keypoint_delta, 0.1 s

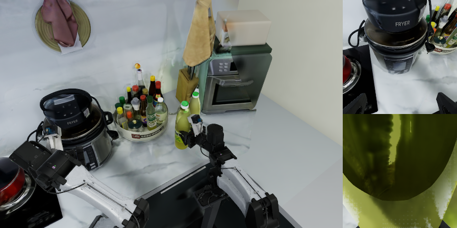R 61 772 722, -69 14 72, 73 4 69, 59. L -353 628 467, -20 58 79, 97 0 24, 95. Camera 973, 0 68 73, 100 0 0

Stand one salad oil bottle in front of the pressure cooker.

R476510495527507524467506469 L502499501510492502507490515
